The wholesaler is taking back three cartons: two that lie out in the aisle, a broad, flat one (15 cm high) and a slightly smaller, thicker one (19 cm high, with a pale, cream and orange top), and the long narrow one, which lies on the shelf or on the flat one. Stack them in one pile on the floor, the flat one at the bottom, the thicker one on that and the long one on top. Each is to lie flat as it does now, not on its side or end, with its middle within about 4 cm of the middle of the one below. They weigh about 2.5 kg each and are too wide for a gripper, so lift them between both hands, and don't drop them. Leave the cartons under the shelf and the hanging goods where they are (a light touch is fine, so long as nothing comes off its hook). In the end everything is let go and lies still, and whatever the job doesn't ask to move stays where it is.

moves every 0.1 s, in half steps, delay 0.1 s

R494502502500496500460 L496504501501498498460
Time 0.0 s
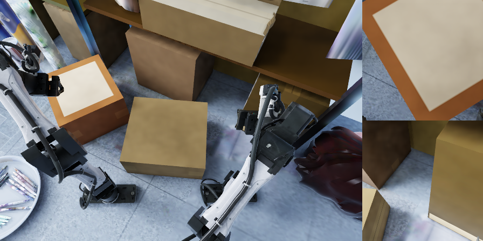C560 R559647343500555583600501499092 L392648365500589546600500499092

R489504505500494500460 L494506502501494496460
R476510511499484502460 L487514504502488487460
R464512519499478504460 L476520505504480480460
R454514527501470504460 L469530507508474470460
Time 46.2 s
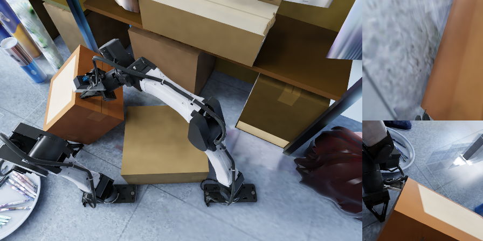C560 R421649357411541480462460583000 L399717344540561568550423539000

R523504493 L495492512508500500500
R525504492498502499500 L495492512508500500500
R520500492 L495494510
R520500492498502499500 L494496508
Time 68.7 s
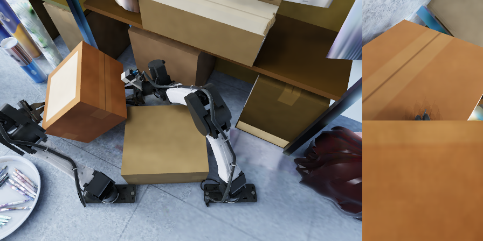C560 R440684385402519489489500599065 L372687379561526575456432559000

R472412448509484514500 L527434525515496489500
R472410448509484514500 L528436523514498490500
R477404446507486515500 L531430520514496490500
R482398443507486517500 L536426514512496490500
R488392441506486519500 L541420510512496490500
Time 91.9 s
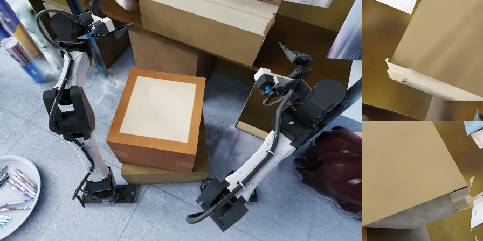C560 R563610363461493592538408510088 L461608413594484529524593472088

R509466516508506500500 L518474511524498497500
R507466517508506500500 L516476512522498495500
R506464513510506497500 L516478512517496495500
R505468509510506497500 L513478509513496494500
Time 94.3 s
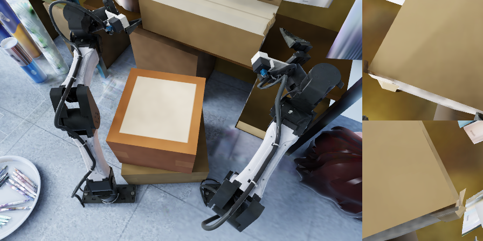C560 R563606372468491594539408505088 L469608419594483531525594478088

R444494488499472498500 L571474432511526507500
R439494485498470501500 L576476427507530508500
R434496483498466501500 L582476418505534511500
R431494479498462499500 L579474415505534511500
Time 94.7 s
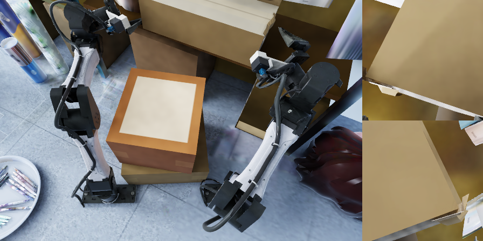C560 R562606372467491594539408505088 L470608419594483530524595479088

R425494473499456498500 L577474409505536511500
R417490463502448493500 L571474405505536511500
R413490454505440490500 L566474400505536511500
R410494444504438486500 L560476396500536508500
R410502438498438488500 L555478393497534509500
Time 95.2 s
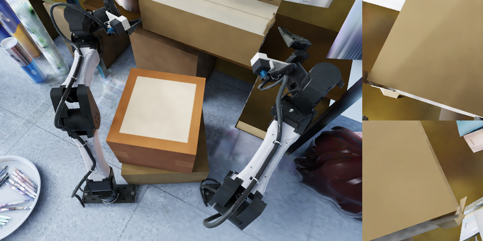C560 R562605372461488591534406503088 L470607417594481529524596484088

R410504440495442491500 L557480399493534511500
R418512444490448495500 L554480398493534511500
R426518449487454498500 L553480394496534514500
R431520452489458499500 L553482394494532514500
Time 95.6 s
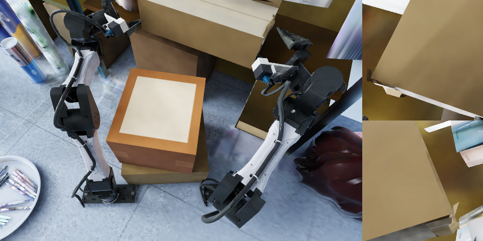C560 R560604369455487588531405502088 L469607416593478529528595483088

R433520452489460499500 L551480392496532516500
R434522449487464500500 L548480389499532517500
R432520450487466500500 L548480391498532520500
R431520452489466497500 L549480395500532519500
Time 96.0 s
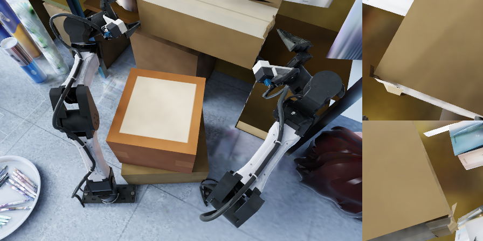C560 R560604367454486587531405501088 L468608415593477529530593481088

R432520456487464498500 L551480399501532518500
R433520460486464496500 L552480403501530518500
R434520462488464495500 L553480406500530519500
R434518462488466495500 L553480406501528518500
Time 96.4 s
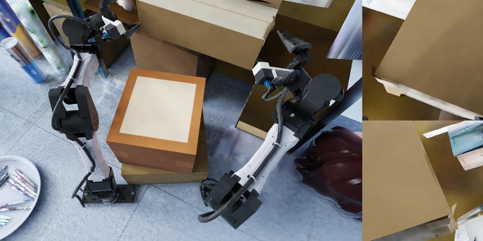C560 R560604367454485587532405501088 L468607413593477528529594480088

R434520462488466495500 L553480406501528518500
R434518462488466495500 L553480408501528518500
R434518462488464495500 L553480408503530518500
R434518462488464495500 L553480408503530518500
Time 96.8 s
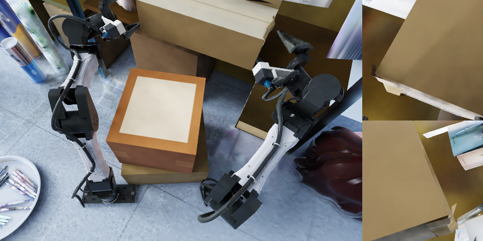C560 R560604367454485587532405501088 L468607413593477528530593479088

R434520462488466495500 L553480408503530518500
R434520462488466495500 L555480412501528518500
R434518462490466495500 L555480412501528518500
R431520460488464493500 L559480407503530518500
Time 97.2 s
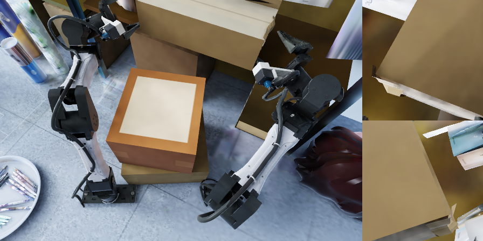C560 R560604367454485587532405501088 L468607413593477528529593479088

R427520460488462493500 L562480403506532519500
R424520456488462493500 L563480399504532520500
R420520451488460493500 L566482394505534522500
R417520446487462491500 L562482389505532522500
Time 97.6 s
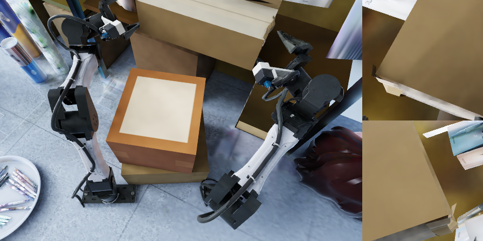C560 R560604366454485588533405501088 L468607413593477528529593479088

R415522440487462491500 L558482384505532522500
R411518435491462490500 L555484379505532522500
R409520436491460490500 L555484379505532522500
R413520441489460491500 L556484382503532522500
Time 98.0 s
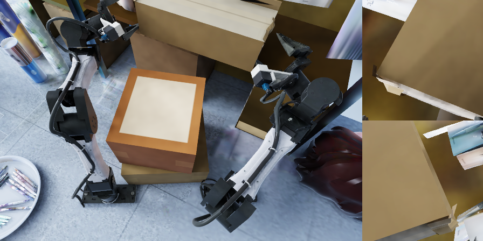C560 R559604364456485589532405501088 L467607411593477530530593479088

R413520443488460493500 L557484384503532522500
R413520443488462493500 L557484384505532524500
R414520445486462494500 L557484386505532524500
R414520445486462494500 L557484386505532524500
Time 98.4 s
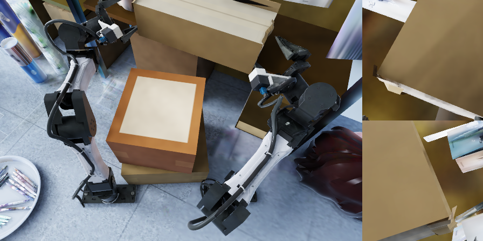C560 R557604361457486589533406501088 L465607409592477531530593479088

R414518445489460491500 L557484384505532524500
R415518447489460491500 L557484386505532524500
R417520448489460491500 L560484388505534524500
R418520452489458491500 L561484391506534521500
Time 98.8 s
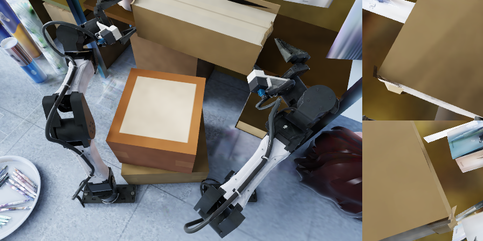C560 R557604360458486590533406500088 L465607407592477532530593479088

R419520454489458491500 L561484393505534522500
R419520456488458493500 L563486397503534522500
R419520456488458493500 L563486397503534522500
R421520455488458493500 L563486397503534522500
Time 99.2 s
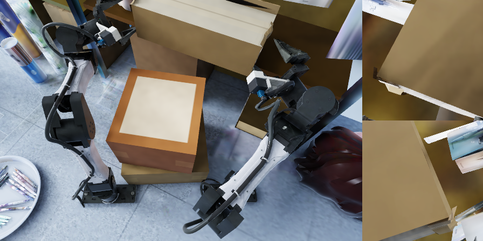C560 R556604359458486590532405500088 L465607407592477531530593481088

R421520455488458493500 L563486397503534522500
R420520458488458493500 L563486397503534522500
R422520457488460493500 L563486397503534522500
R420520458487460491500 L563486397503534522500
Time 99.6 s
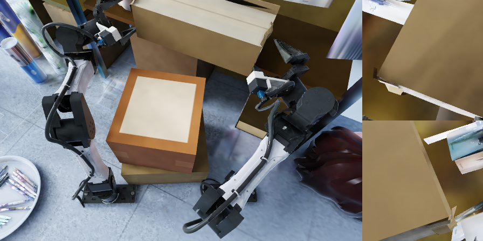C560 R556604359458485590532405500088 L465607407592477531530593481088

R422520457487460491500 L562486395503534522500
R419518456489460491500 L560486394503534522500
R419518456489458491500 L558486390503532522500
R419518456489458491500 L555488387501532523500
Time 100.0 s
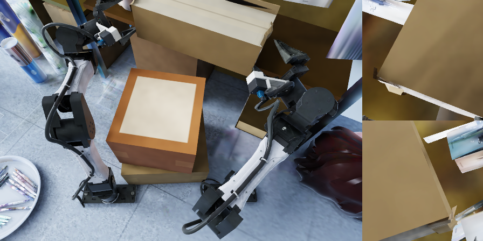C560 R556604359459486590533406500088 L464607406592477531530593481088

R419520456487458491500 L555488385503532522500
R419520456487458491500 L555488385503532522500
R419518456489458491500 L556488389503532522500
R419518456489458491500 L557488393501532523500
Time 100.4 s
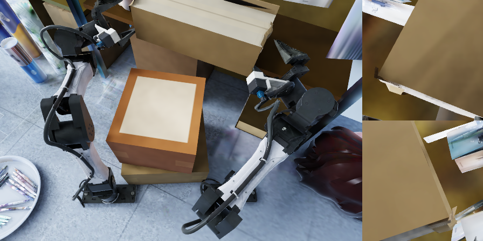C560 R556604359459486590533406500088 L464607405592476532531593481088

R425518460489462493500 L554490404503530522500
R433516464489466493500 L549488414502528520500
R449512472492474494500 L536490433503522516500
R464508478494482495500 L523492451502514512500
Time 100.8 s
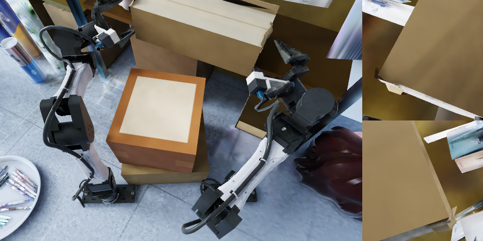C560 R556604359459486590533405500088 L463607404592477533531593480088

R479504486495488497500 L510494470502508508500
R495502491498496499500 L498496488501502504500
R502500493498500499500 L492498494501500504500
R505498494499504498500 L488500502501498502500
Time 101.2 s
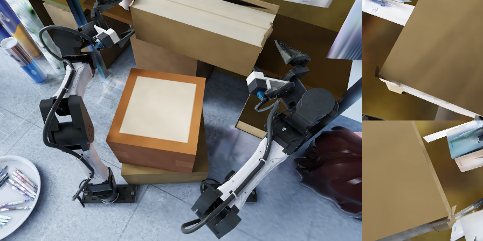C560 R557604359460486590533406500088 L463607404592477533531593481088

R502518493 L491508505
R505540494503502497500 L494518508503500503500
R509562501502502499500 L496532514
R516578510498502507500 L497540518504500505500
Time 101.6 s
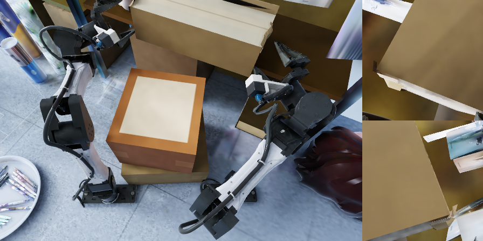C560 R557606358461484591529404496088 L463609406591477533531593481088

R512572517497498509500 L507546515504502505500
R504560520499496509500 L516550512504504505500
R495540531499488509500 L529542512502508506500
R493530540499484511500 L541536510499510504500
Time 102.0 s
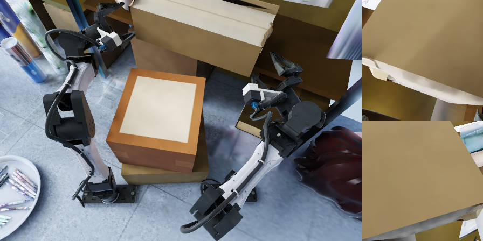C560 R558614360460483590528404494088 L464614409592477533529594483088

R491524532495484512500 L531524505499510504500
R487522527493486512500 L527508500501508504500
R490518522495490510500 L525498499503508503500
R492516521496490507500 L524498497503508503500
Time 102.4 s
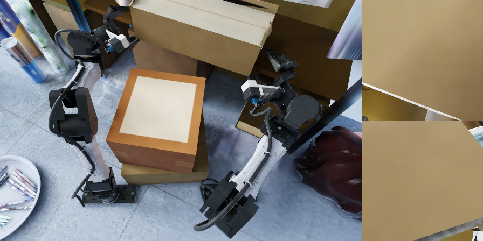C560 R556616365452482586531405497088 L469617410593478529528594481088

R498514515496494507500 L518502497501506504500
R497508511497496505500 L513504496499506502500
R493504511497496505500 L515502495501506504500
R491502511499494504500 L517502495501506502500
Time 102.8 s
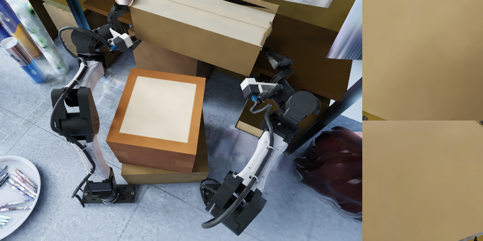C560 R555618368449482584533406500088 L472616410594478526527594481088

R494500508 L515502495501506502500
R491498505501494502500 L511502496499506502500
R487498504498492501500 L511502496
R489498504498492501500 L509502495
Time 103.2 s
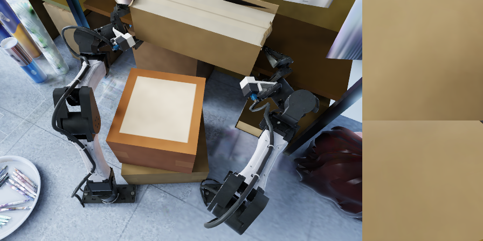C560 R554617369449481584534406499088 L474616411594478524527594481088

R488498502498494501500 L508502493
R487498500498494501500 L506500492
R489498499500494500500 L506500492
R489498499500494500500 L506500492
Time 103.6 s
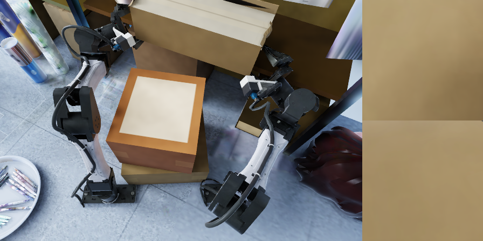C560 R554617369449481584534406500088 L475616411594478524527594481088

R489500499498494501500 L506500492
R489500497500494500500 L506500492
R491498497 L506500492
R491500497 L504500493
R491500497 L504500493
R491500499 L505500494
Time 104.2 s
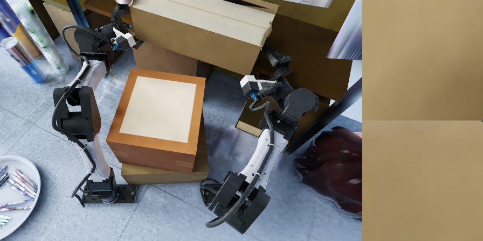C560 R554617370449481584534406500088 L475616411595478524527594480088

R491500499 L505500494
R491500497 L503500495
R491500497 L503500495
R491500497 L503500495
R491500497 L503500495
R491500499 L503500495
R491500499 L501500496
R491500497 L501500496
R491500497
R496498493 L501498498
R500496487 L499496496
R498494488 L499492496
R501494491 L499488496
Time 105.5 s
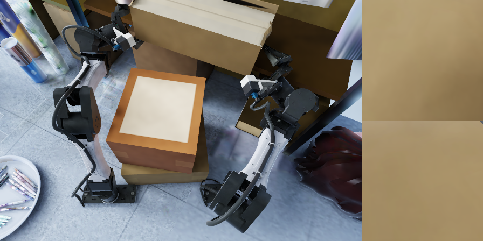C560 R554617370448481583535406500088 L475616410595479524526594480089

R502492493 L499482496
R500488494 L499478496
R500482492501500498500 L496468495507498496500
R501476489505502496500 L496456495511494495500
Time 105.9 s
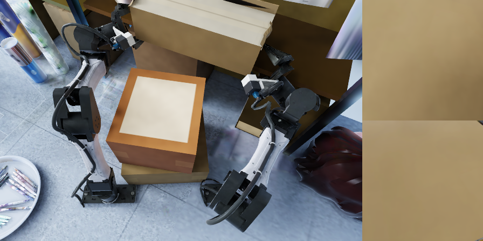C560 R555616370448481583536407501088 L475616410595480523525594478089

R501470489507504496500 L494446494512492492500
R502466487509506495500 L493438490518490490500
R502466487511506495500 L493434490520490490500
R502466487513506494500 L492432488519488488500
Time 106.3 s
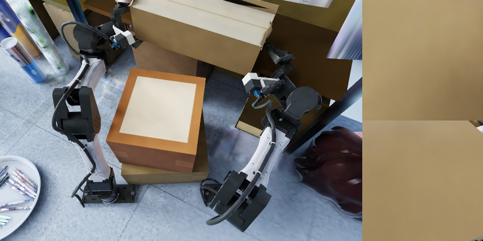C560 R555615370448481583536407501088 L475615411595480523526594477089

R502468487511506495500 L492436488519490488500
R502468487511506495500 L492438488518490490500
R502470487511506495500 L492442488518490490500
R503472489511506495500 L492444488516490491500
R501476489509506495500 L493448490516492491500
R501478489509504495500 L495452489515492493500
R501480489507504496500 L495456491515492493500
R501484489507502496500 L495462491513494494500
R501486489505502496500 L496466493513494494500
R500490492 L496470493511496496500
R500492492 L498474492510496497500
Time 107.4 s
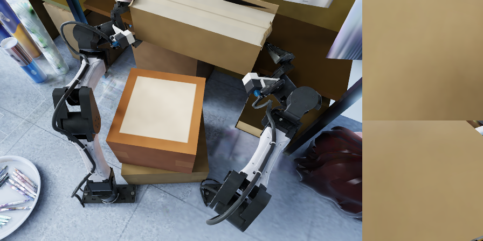C560 R555615370448481583536407501088 L475615411595480523526594478089

R500494492503500497500 L498478492510496497500
R500494492 L498476492510496497500
R500494492 L496476495510496497500
R500494492 L496476495510496497500
R500494492 L496476495510496497500
R500494492 L496476495510496497500
R500494492 L496476495510496497500
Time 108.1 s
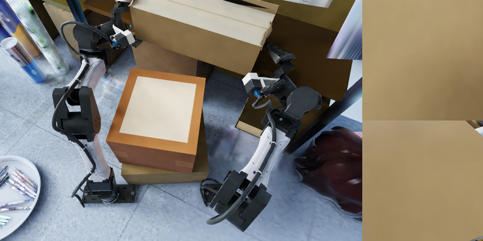C560 R555615370447481583536407501088 L475615410595480523526594478089

R498494492 L496478495510496497500
R498494492 L496478495510496497500
R498496494 L496478495510496497500
R499496496 L496478495507496496500
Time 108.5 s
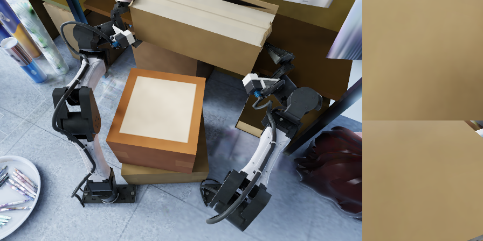C560 R555615369446481582535406501089 L475615410595480523525594478089

R499496496 L497480497507496496500
R499496498 L497480497505496496500
R499496498 L498480499505496496500
R499496498 L498480499505496496500
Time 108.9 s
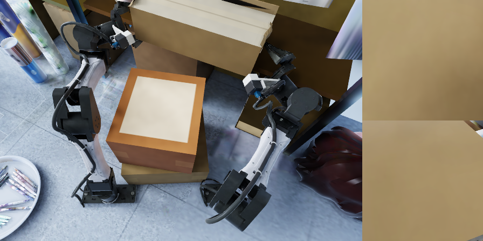C560 R555615369446481582535406501089 L475615410595480523525594479089

R501488498504504499500 L494468495508494493500
R501482498506506500500 L492454494510492491500
R503476497508508500500 L491442492511490488500
R505470496510510499500 L489432493514486485500
R505470496510510499500 L489430491514486485500
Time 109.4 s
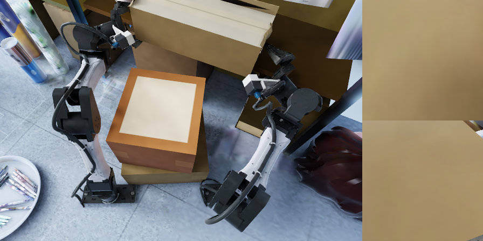C560 R554615368446481582535406501089 L475614410595480522525595479089

R506468498510510499500 L489428491514486485500
R506470500510510499500 L489430491514488485500
R506472500510510499500 L489432491514488485500
R506474500510508499500 L489436493513488488500
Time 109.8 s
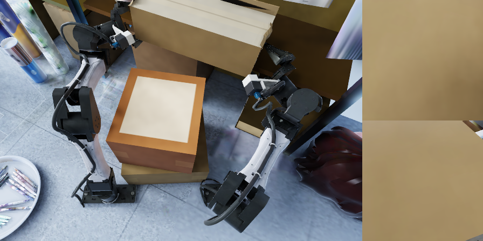C560 R554614368447481582535406501089 L475614410595479522525595480090

R507474502510508499500 L491440492511488488500
R507478502508508500500 L492444494511490488500
R507480502508508500500 L492446494511490488500
R507482502506506500500 L492450494509490489500
R507484502506506500500 L493454496510490491500
R505484503506506500500 L493458496508492491500
R505486503504506499500 L494460495508492491500
R505488503504504499500 L495464497506492492500
R505490503504504499500 L495466497506494492500
